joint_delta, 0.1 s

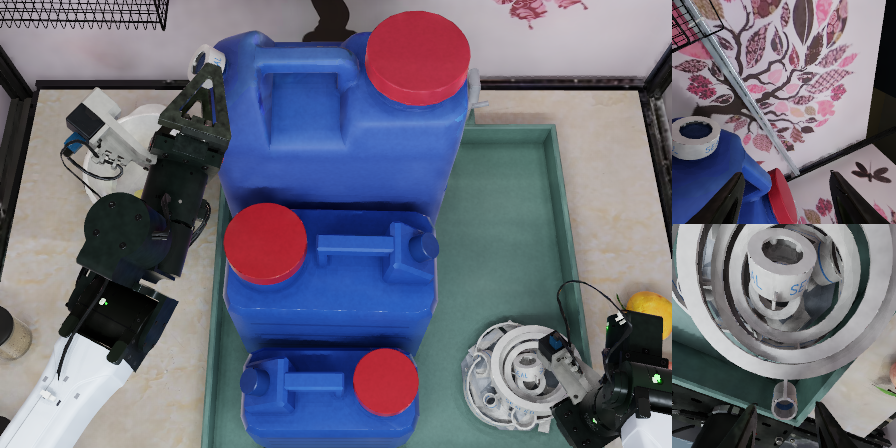R joints -12 59 44 -73 -2 -40, 144 -327 105, 4 2 -100, 48 -88 0, 43. L joints -28 80 77 14 -13 -65, 417 132 484, 95 -23 20, -26 -33 91, 66. Camera -2 -2 1076, 41 0 -91, 0 -100 0

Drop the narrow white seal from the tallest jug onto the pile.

R498499508492499498501 L500500500500500500501
